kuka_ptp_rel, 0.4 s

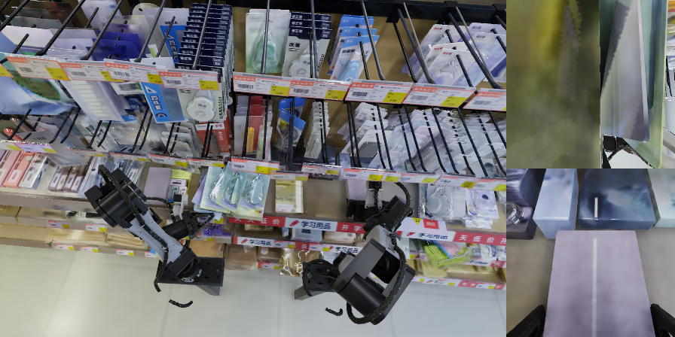R joints -39 65 14 2 -27 -29, 248 -332 34, 75 -1 -67, 0 -100 2, 93. L joints 50 114 23 -60 70 66, 166 182 44, 52 -84 -17, 3 -18 98, 2. Camera -126 40 924, 48 1 -88, 5 -100 1

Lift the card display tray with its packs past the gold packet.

R: PTP_REL {A1 -0.18, A2 -0.21, A3 0.05, A4 -0.37, A5 -0.18, A6 -0.24}
R: GRIP(93.2)
L: PTP_REL {A1 -0.48, A2 -2.82, A3 -0.71, A4 2.90, A5 -0.67, A6 -2.64}
L: GRIP(0.0)
